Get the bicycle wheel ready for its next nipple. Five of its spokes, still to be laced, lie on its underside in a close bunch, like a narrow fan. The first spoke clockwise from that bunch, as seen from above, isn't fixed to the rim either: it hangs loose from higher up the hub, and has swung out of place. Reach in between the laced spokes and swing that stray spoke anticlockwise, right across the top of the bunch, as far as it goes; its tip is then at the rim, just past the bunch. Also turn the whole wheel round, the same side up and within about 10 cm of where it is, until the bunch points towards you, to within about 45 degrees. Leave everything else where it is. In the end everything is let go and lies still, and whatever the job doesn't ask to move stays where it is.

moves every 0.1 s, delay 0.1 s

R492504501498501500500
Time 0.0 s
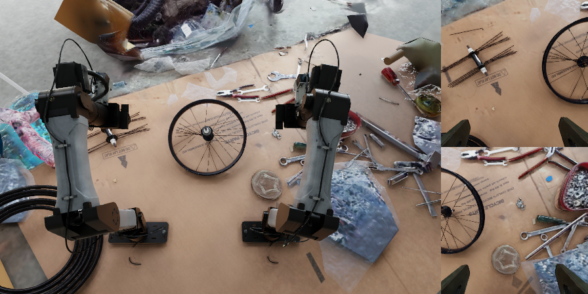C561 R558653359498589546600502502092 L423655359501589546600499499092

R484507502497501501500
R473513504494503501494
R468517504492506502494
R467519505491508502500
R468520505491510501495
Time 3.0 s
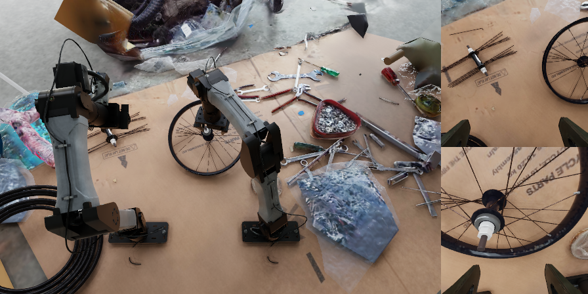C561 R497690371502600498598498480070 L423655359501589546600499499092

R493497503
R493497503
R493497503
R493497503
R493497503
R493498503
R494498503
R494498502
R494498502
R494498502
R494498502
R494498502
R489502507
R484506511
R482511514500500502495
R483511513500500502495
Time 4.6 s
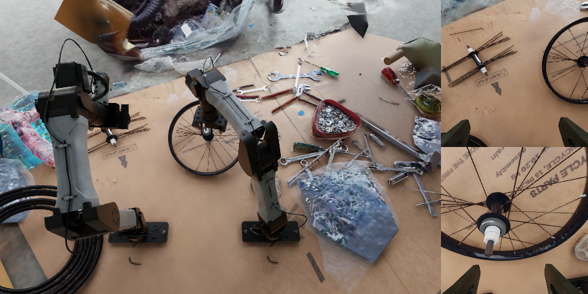C561 R494692373502600497598498480068 L423655359501589546600499499092

R484509513
R485505513
R486504511502501502489
R487504510502501502489
R488504510502501502495
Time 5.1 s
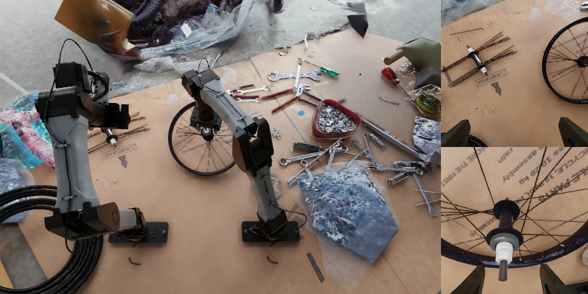C561 R491696376502600496598497480055 L423655359501589546600499499092

R488504510
R489504510
R490502508
R491500506502500502460
R491499506502500502460
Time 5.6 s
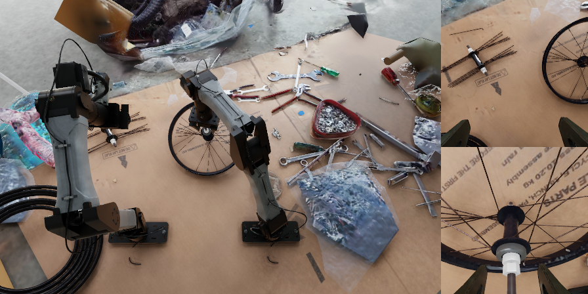C561 R490698378502600496598497480034 L423655359501589546600499499092

R492498506502500502466
R493498505502500502483
R493499505502500502483
R493499505502500502483
R493499505
R493499505
R493498505
R493498505
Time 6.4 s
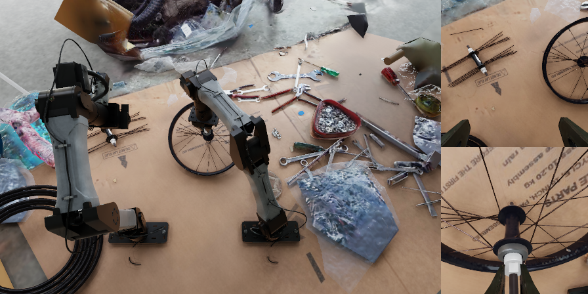C561 R490698378502600496598497480017 L423655359501589546600499499092

R493498505
R493498504
R493499504
R494498504
R494498504
R494498504
R494499504
R494499504
R494498504
R494498504
R494490504
R494482504502500502490
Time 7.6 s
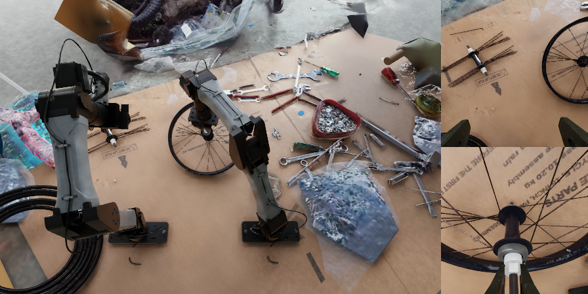C561 R489698378502600496598497480017 L423655359501589546600499499092

R495476503503495502490
R496469502504490503490
R496470502505478504490
R498473502505467504490
R499479502504452503490
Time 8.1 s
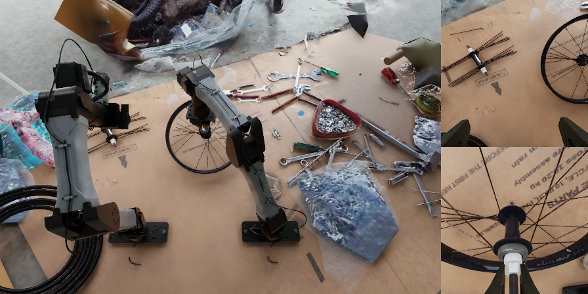C561 R488696379502600495600498493017 L423655359501589546600499499092

R500481501504440503490
R501482500504433503490
R501481499504429503490
R502481498503428502490
R502481498503427502490
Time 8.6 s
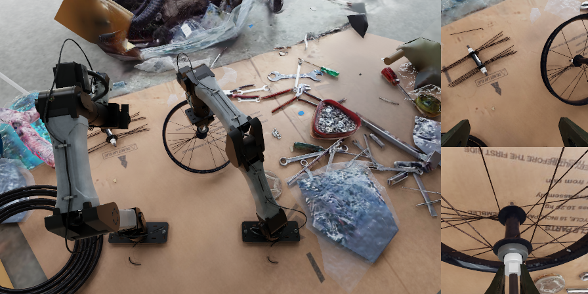C561 R488696379502600494577502563017 L423655359501589546600499499092

R502481499503432503490
R501481500504438503490
R501486500504451503490
R502491499504464503490
R503494498503474503490
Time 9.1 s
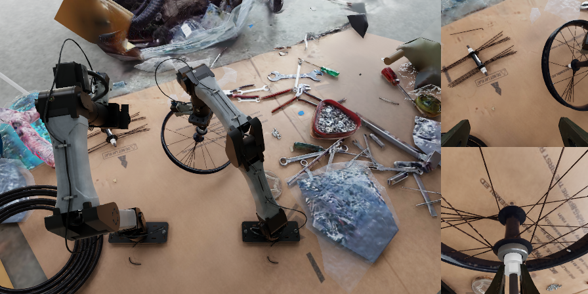C561 R488697380503600495519504598017 L423655359501589546600499499092

R505488495502483502490
R505487494502486503490
R504490494502486503490
R505492493501485503490
R504493494500487502490
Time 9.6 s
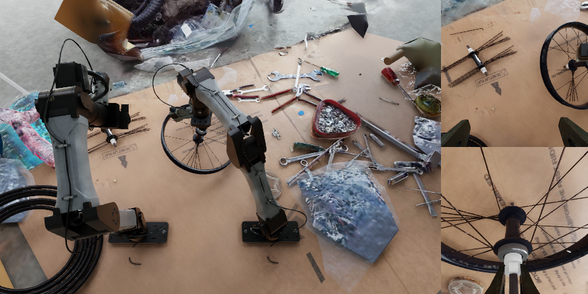C561 R488698380502600498503502600017 L423655359501589546600499499092

R504495493499490502490
R504497493499492502490
R504497493499494502490
R504497493498495501490
R504497493498496501490
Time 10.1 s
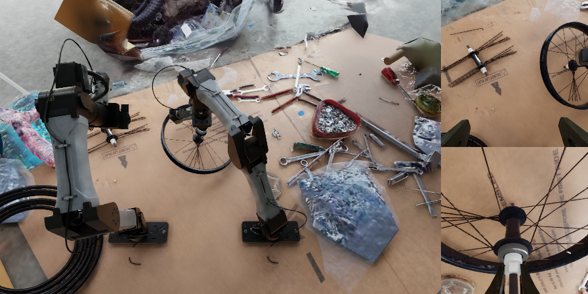C561 R488698380501600499495501600017 L423655359501589546600499499092

R504497493498497501490
R504497493498497501490
R504497493498498501490
R504497493498498501490
R504497493498498501490
R504497493498498501490
R504497493498498501490
R504497493498498501490
R504497493498498501490
R503497493498498501490
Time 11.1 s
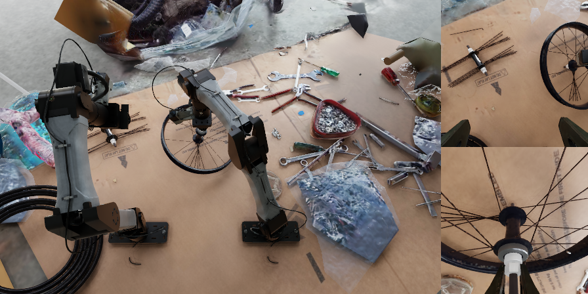C561 R488698380501600499494501600017 L423655359501589546600499499092

R502497494
R501497496
R501497496
R501497496
R501497496
R501497496
R501497496
R501497496
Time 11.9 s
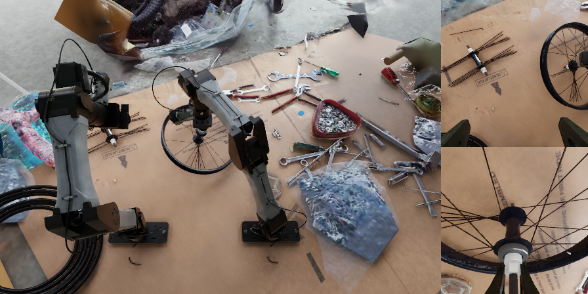C561 R488698379500600499492501600017 L423655359501589546600499499092

R501497496
R501497497
R500497498
R500497498
R500497498
R500497498
R500497498
R500497498
R500497498
R500497498
R500497498
R500497498499501501525
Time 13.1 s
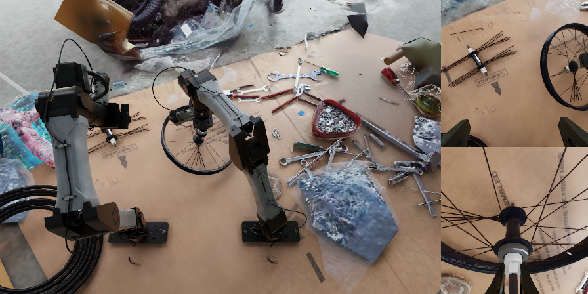C561 R488698379500600498491502600017 L423655359501589546600499499092

R500497499500501501525
R499497503502501501519
R501498507503501500500
R502500507503501498500
R503501508504501498500
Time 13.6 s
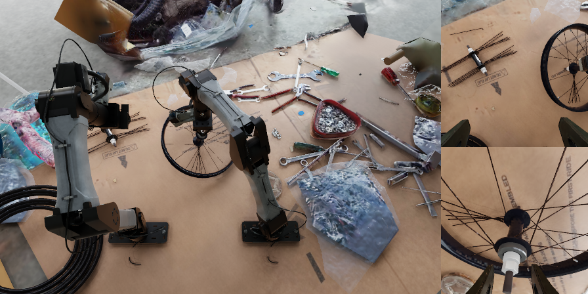C561 R488697376498600494491506599041 L423655359501589546600499499092

R503498509504505498512
R503495509505509498512
R502489510506517498506
R502484510507523498500
R500479511508528498500
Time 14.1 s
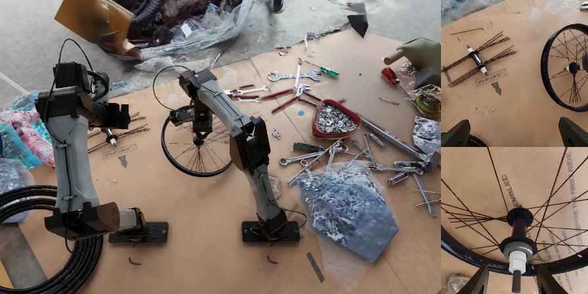C561 R488697375498600493502507600052 L423655359501589546600499499092

R498476512510530498500
R497476511511530498500
R498477510511531498500
R497478508511531498500
R495478507511531498500
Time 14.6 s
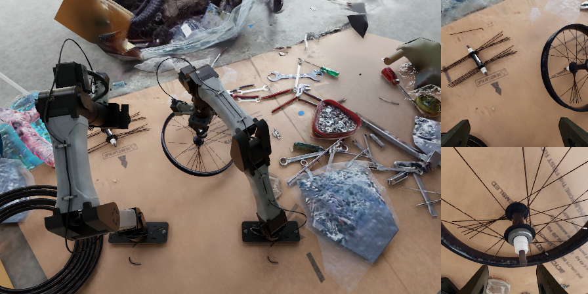C561 R487690374496600496537505593052 L423655359501589546600499499092

R494479505511531498500
R493480504511531498500
R492483502511531499493
R492484502511531499493
R493488499511531499487
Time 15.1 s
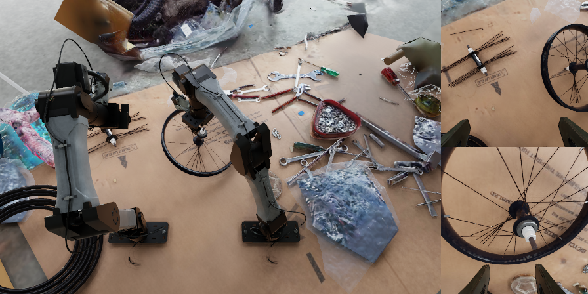C561 R484684370495600501566502575046 L423655359501589546600499499092

R492494499510532499490
R492499498509532498486
R492501498509532498490
R493503499509532499486
R493503499510532500490
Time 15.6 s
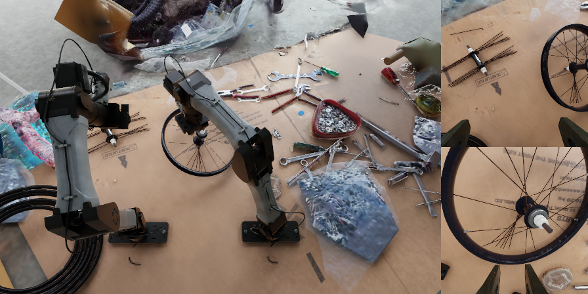C561 R480683365495600506588501548023 L423655359501589546600499499092

R494503499510533500486
R494504499510533500490
R494505500510533500487
R494506501510532501492
R494507502510532501500
